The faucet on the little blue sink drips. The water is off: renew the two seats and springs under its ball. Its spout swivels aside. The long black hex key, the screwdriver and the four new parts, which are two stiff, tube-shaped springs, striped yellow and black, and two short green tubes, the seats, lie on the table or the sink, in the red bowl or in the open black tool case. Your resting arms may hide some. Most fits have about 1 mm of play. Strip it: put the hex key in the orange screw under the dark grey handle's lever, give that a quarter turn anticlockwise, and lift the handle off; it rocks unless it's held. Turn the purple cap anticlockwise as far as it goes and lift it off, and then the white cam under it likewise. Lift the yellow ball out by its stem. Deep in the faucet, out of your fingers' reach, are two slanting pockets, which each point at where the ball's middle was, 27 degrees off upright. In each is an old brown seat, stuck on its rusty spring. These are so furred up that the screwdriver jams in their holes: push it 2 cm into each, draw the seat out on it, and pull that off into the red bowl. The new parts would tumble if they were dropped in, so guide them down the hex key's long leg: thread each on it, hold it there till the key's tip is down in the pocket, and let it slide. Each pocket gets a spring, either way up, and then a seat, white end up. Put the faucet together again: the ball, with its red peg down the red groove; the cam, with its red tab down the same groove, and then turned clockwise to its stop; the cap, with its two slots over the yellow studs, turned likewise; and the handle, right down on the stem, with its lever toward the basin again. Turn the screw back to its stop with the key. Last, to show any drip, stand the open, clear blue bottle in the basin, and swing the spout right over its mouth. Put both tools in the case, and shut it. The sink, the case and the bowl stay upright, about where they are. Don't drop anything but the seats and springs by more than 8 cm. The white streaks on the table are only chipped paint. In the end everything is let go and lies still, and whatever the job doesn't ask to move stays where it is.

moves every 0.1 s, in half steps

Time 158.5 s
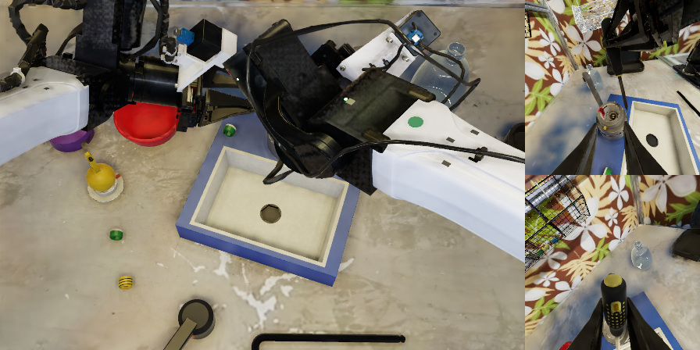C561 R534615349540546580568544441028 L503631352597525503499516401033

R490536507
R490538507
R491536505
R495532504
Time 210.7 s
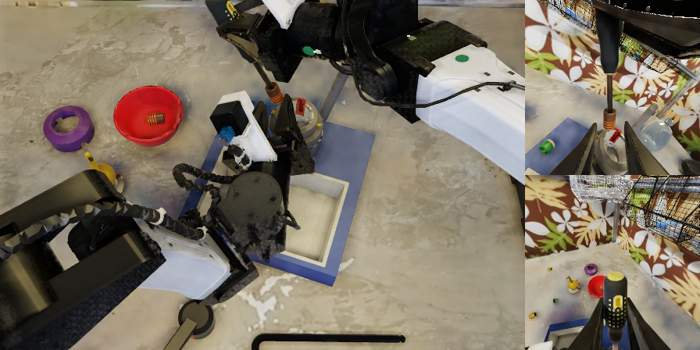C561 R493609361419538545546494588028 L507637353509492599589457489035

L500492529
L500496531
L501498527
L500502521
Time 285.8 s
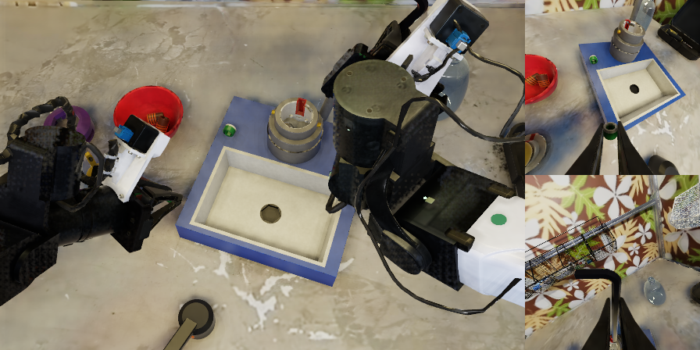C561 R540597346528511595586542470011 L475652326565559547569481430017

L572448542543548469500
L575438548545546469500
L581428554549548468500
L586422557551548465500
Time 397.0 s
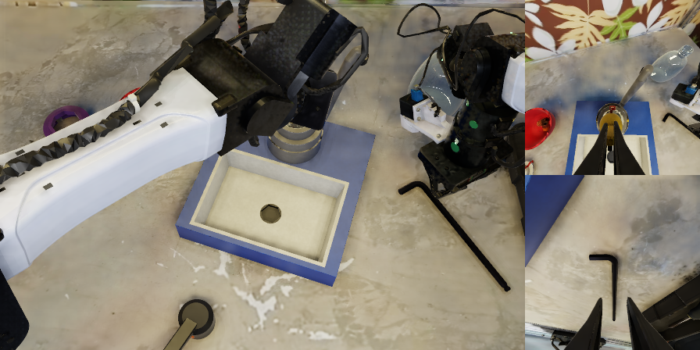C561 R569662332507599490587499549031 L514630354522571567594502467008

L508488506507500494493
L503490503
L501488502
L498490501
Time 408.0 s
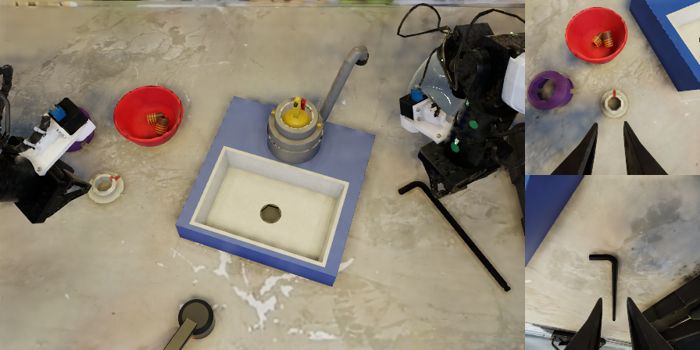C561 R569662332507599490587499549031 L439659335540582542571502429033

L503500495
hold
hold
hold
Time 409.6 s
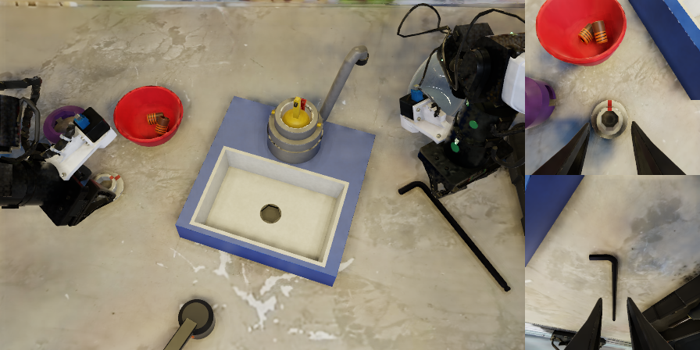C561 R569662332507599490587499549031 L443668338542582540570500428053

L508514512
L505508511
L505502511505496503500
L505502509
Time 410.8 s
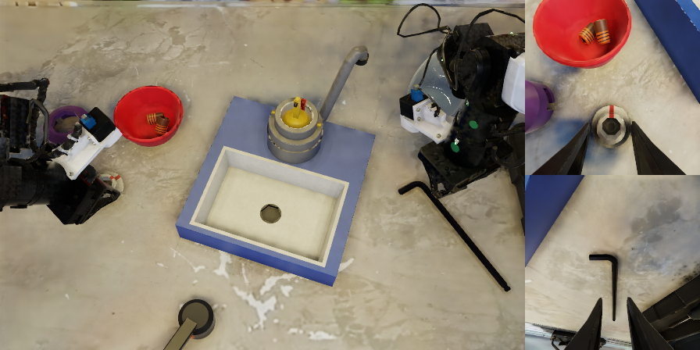C561 R569662332507599490587499549031 L444670339540581542571502429053

hold
hold
L501500498499500498460
L502500499499500498460
L502500499499500498464
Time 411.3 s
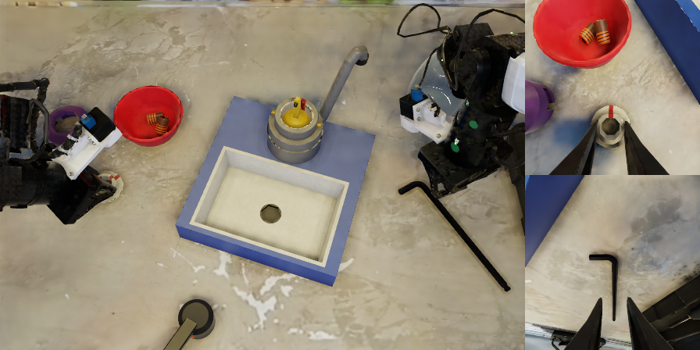C561 R569662332507599490587499549031 L444670339540581542571502430035

L501500498500500500466
L501500498500500500466
L501500498500500500466
hold
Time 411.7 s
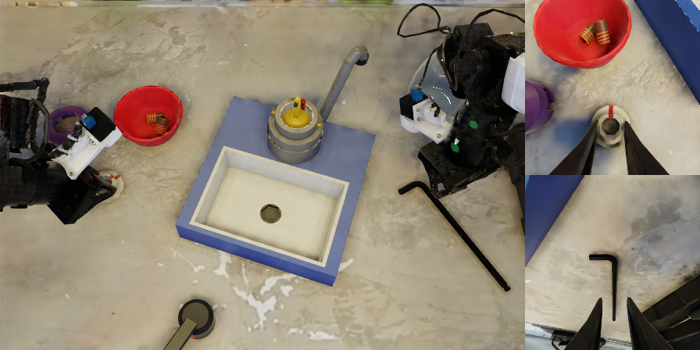C561 R569662332507599490587499549031 L444670340540581542571502430035

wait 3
L506454498
L510410499
L542380509501492498490
L569366524506486498490
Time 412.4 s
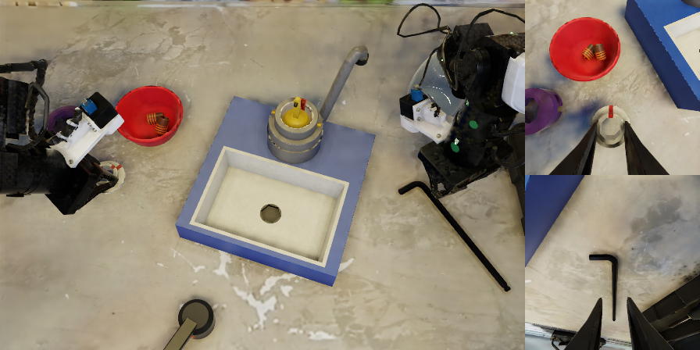C561 R569662332507599490587499549031 L449659340541581543571502429035

L593384522503478497490
L595404519498472499490
L587408523498466499490
L583400531501462498490
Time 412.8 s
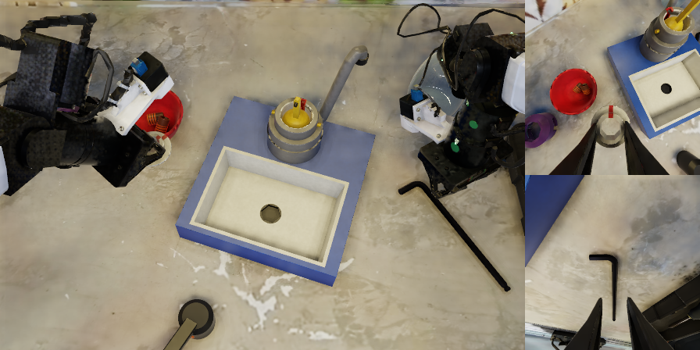C561 R569662332507599490587499549031 L468643342540579546574502433035

L586406534503460497490
L589418536501460498490
L579442532498462501490
L567454531498464501490
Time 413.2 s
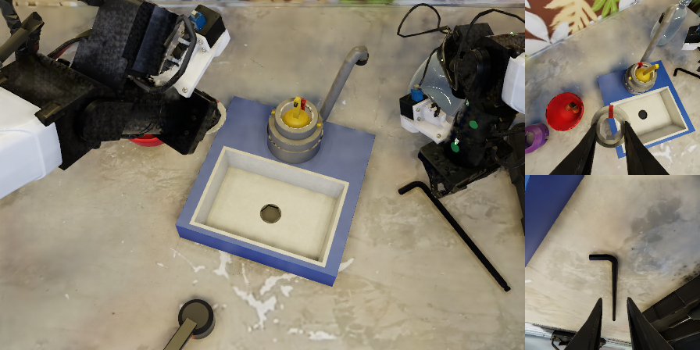C561 R569662332507599490587499549031 L487631345536577552581501442035

L556460530501466502490
L530470525502472501490
L536470525504474501490
L543468528504474501490
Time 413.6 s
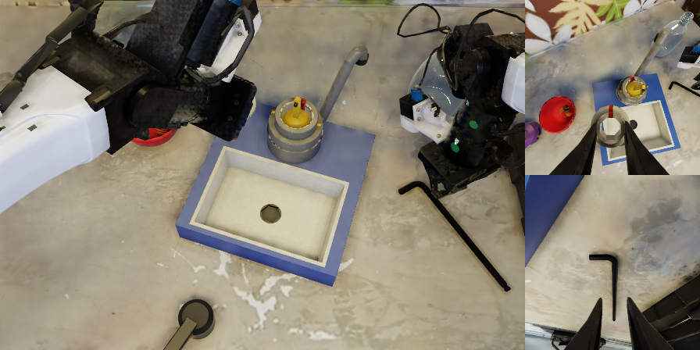C561 R569662332507599490587499549031 L495628347531578555587500451035

L565462532506474500490
L548468524506478500490
L542474524504476501490
L542474526504474501490
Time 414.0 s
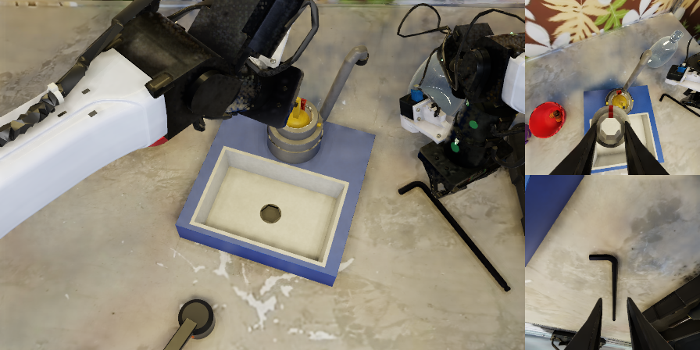C561 R569662332507599490587499549031 L507624350528577558590500457035

L561468533506474500490
L543480521505480503490
L516510514503484503490
L494534514502484506490
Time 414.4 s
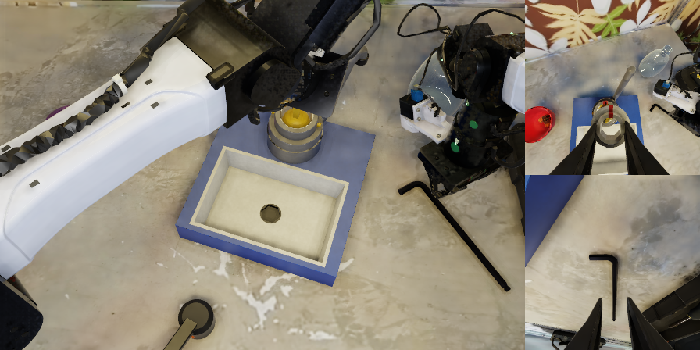C561 R569662332507599490587499549031 L516623351525576560592499462035

L490550515504486505490
L491554521507490502490
L494540522506492500490
L497522528510492497490
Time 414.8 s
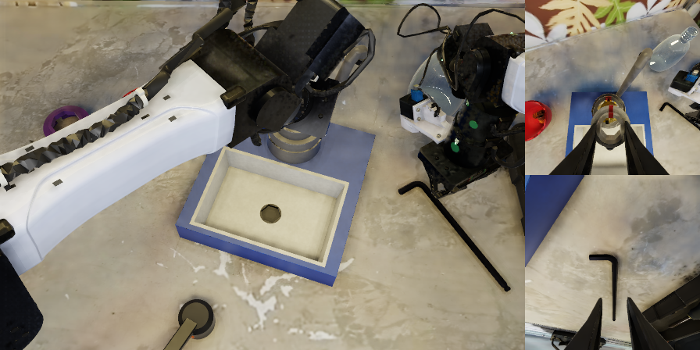C561 R569662332507599490587499549031 L515632350521578559594501465035

L496512530509492495490
L492522531508492498490
L493516527508494500490
L497510528508494498490
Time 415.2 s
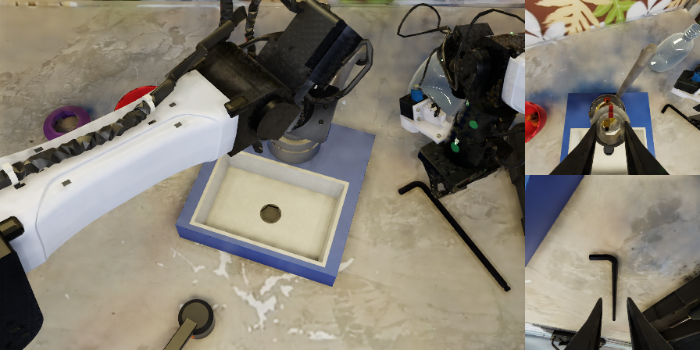C561 R569662332507599490587499549031 L516636351522577560594501465035

L496510530508494500490
L496512530508494500490
L493518529506494500490
L492520529506494500490
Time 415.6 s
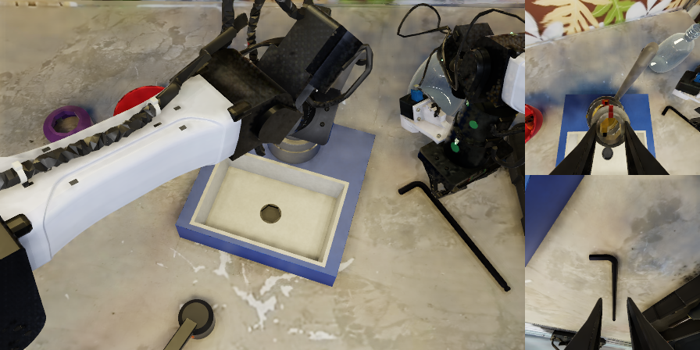C561 R569662332507599490587499549031 L516638352522577560594500465035

L492518529506494500490
L492510529506494500490
L491504527506494500490
L490500525506494500490
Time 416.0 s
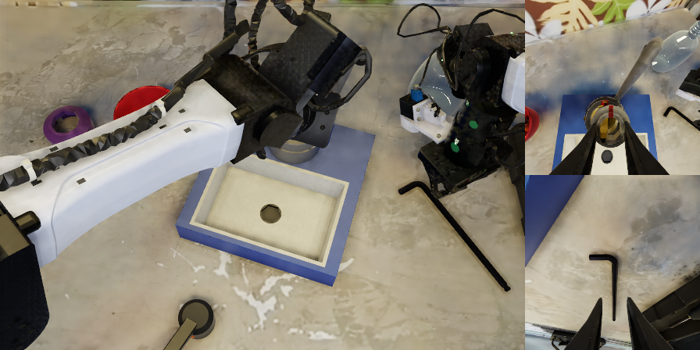C561 R569662332507599490587499549031 L517640352523577560594500465035

L489500526505494503490
L489500526505494503490
L489500526505494503490
L490496524506494500490
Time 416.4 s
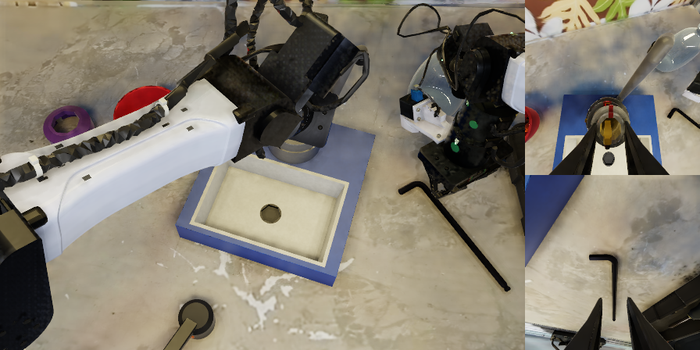C561 R569662332507599490587499549031 L515641353521577560594501466035

L497486518506496498490
L501484510
L504488505
L502494501
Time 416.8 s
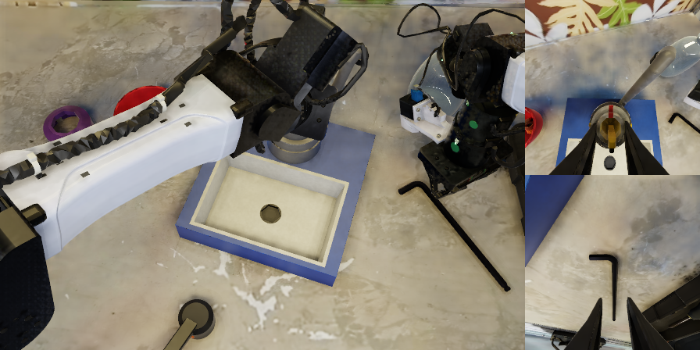C561 R569662332507599490587499549031 L515640355520575562595501468035

hold
hold
L504496493504500499490
L506492486506498498490
L505498482
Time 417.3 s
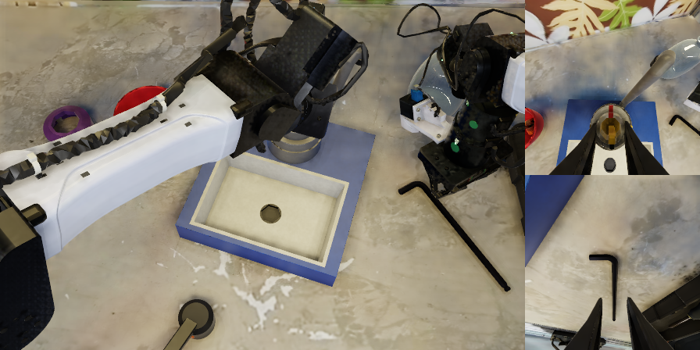C561 R569662332507599490587499549031 L515639356520574564595502469035

L499506482
L498508478
L498502478
L500498477
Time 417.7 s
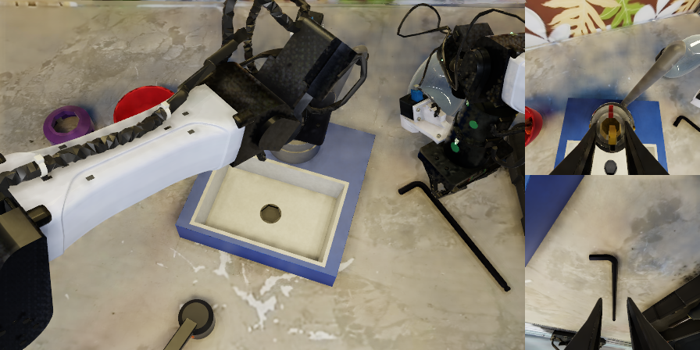C561 R569662332507599490587499549031 L515642355519574565595503470035

L499500473
L497504476497502497490
L497510476493502496490
L495510481489502499490
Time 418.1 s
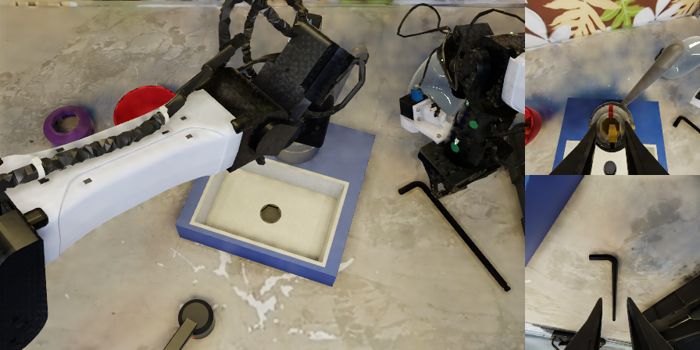C561 R569662332507599490587499549031 L514642355519573566595502470035

L493510483485502500490
L495510481484502500490
L497510482482502501490
L497514488480502503490
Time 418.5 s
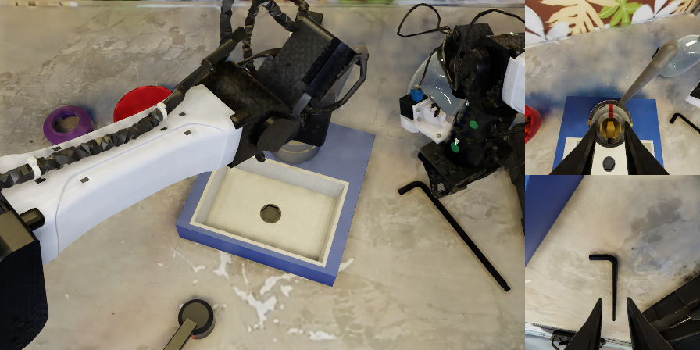C561 R569662332507599490587499549031 L515641354520575563595501469035

L495524489479502506490
L492532488477502508490
L491534484478504510490
L493528481481504507490
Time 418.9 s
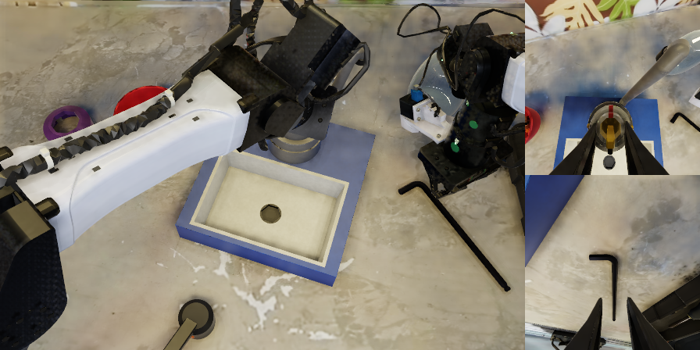C561 R569662332507599490587499549031 L515642355519578559595501469035

L493524481483504507490
L492524479485502506490
L493522481487502506490
L493524481488502503490
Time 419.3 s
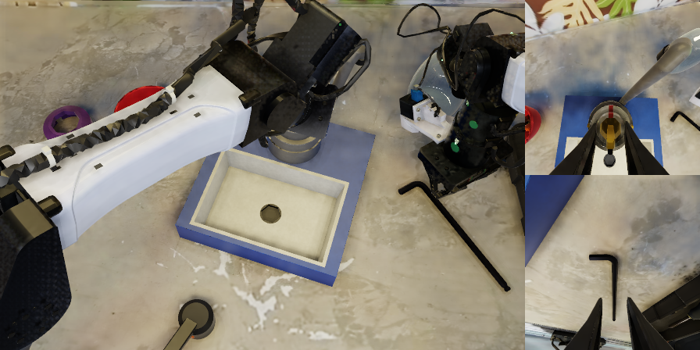C561 R569662332507599490587499549031 L515642355518579558595501468035

L493524481488502503490
L493522481488502503490
L491522484489502505490
L497500488497502503490
L505480495504504501490
L507480494504502501490
L506482492
L503474495510502497490
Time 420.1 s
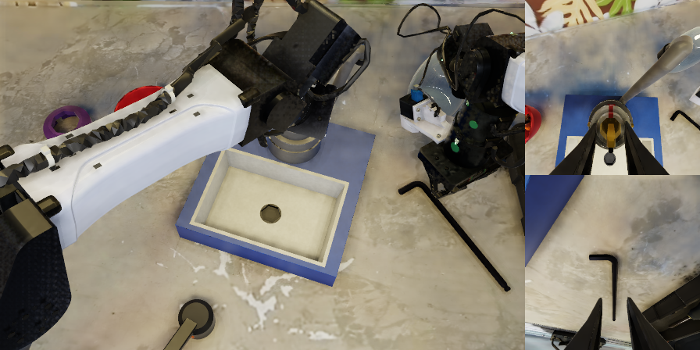C561 R569662332507599490587499549031 L515642355518580557595501468035

L501464502517502495490
L501466502517502493490
L502466501515502496490
L503464503513502496490
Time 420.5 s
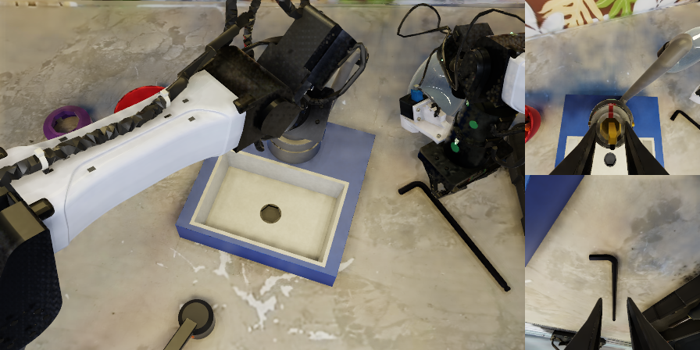C561 R569662332507599490587499549031 L515642355519579558595501468035

L505464505513500496490
L505464505513500496490
L505464505513500496490
L504464505512500497490
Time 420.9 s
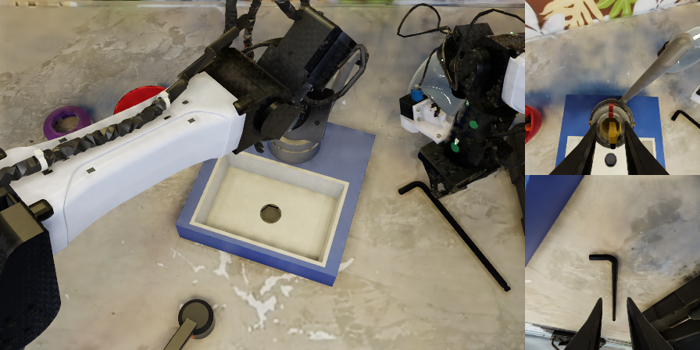C561 R569662332507599490587499549031 L514642355519578559595501468035

L505466505511500495490
L507470504509500495490
L507482502505502496490
L504496501
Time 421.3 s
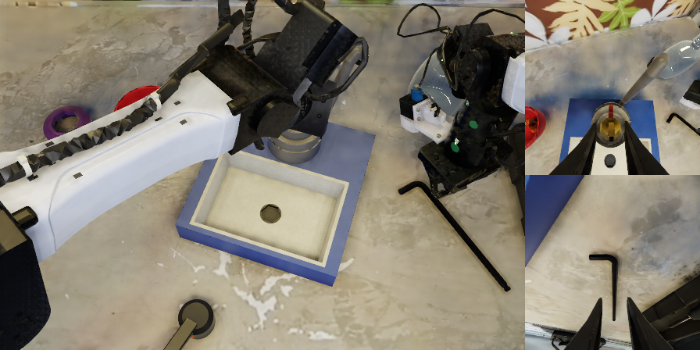C561 R569662332507599490587499549031 L515637355521575563595501468035

L501504502
L500504500
L500504500
L500504500
L500504500
L500504500
L500504500
L500504500
L500504500
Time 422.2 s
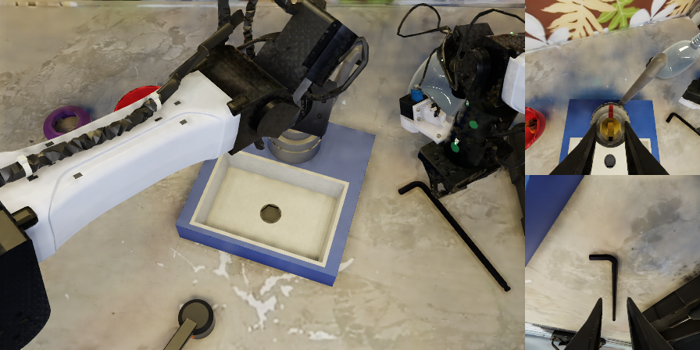C561 R569662332507599490587499549031 L515637355521575563594501467035

L500504500
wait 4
L498510501
L497514503499498502490
L493518504
L493522506
L495522504
L495520504
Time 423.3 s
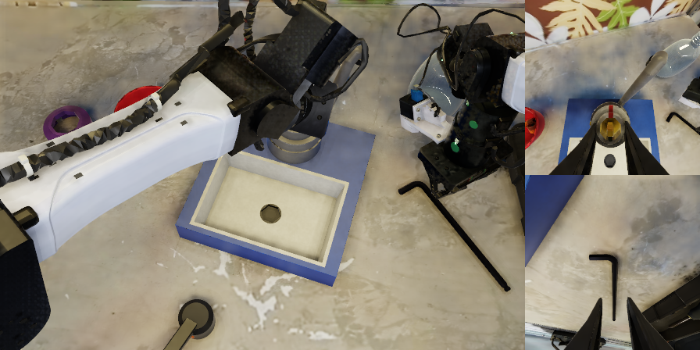C561 R569662332507599490587499549031 L515638355521575563594501467035

L495518505
L495516505
L495516505
L495516505
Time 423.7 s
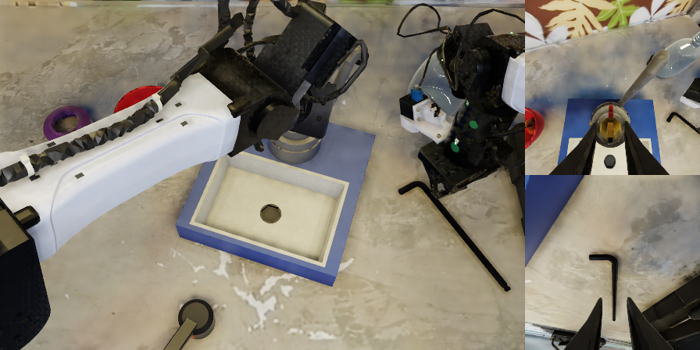C561 R569662332507599490587499549031 L515638355521575563594501467035

L497514503
L499510502
L498508501
hold
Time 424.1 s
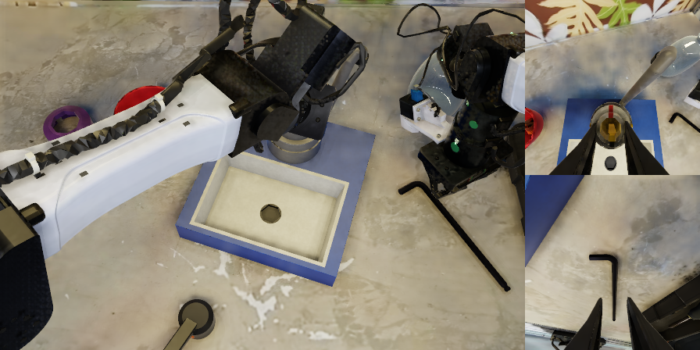C561 R569662332507599490587499549031 L515640355521575562594501467035

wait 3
L502496493
L505490486503498497490
L504496484
L502498483
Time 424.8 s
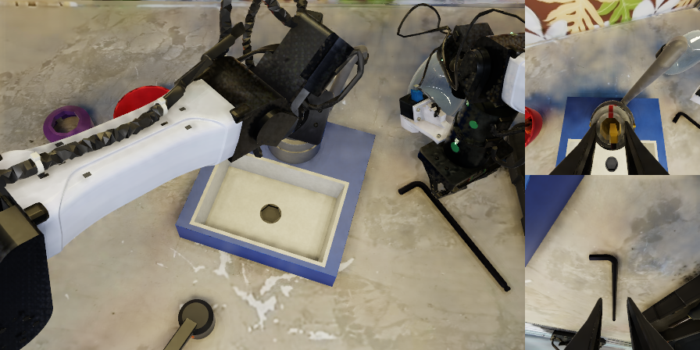C561 R569662332507599490587499549031 L514642355520576562595502467035

L502490485
L499492482
L497494480
L496496478
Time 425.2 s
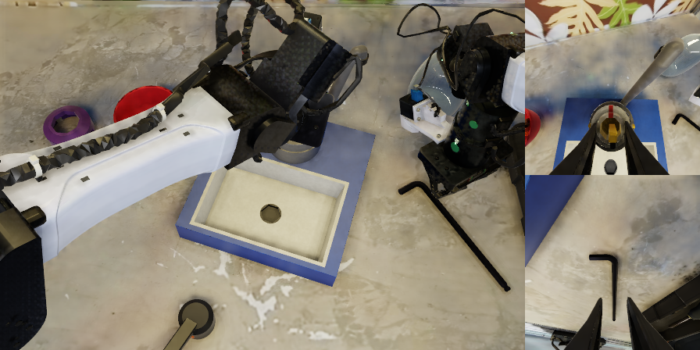C561 R569662332507599490587499549031 L515642355521574564595501468035

L496500478496498499490
L495506481492498500490
L492504486488498501490
L490504488486498502490
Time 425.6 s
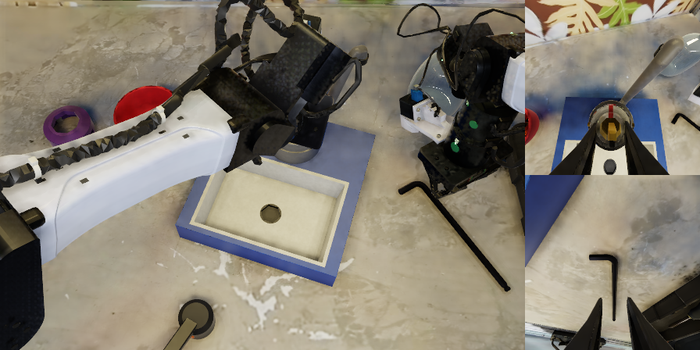C561 R569662332507599490587499549031 L514643354521574564595501468035

L494504487483498505490
L496500493483498505490
L496504493483498505490
L496506493483500505490
